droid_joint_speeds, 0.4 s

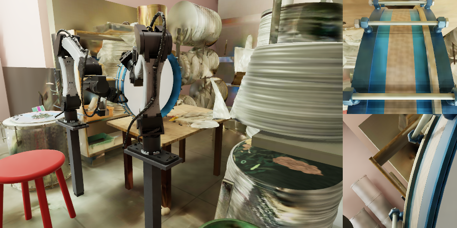R joints 58 72 31 61 -10 48, 177 34 355, 33 88 35, 75 -3 -66, 57. L joints -92 88 54 -54 -63 97, 143 52 160, 89 -4 -45, 8 99 7, 71. Camera -487 -828 325, 73 64 -22, 66 -75 0

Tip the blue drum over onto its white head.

[0.01, 0.01, 0.00, 0.01, 0.03, 0.00, 0.84, 0.00, 0.00, 0.00, 0.00, 0.00, 0.00, 0.68]
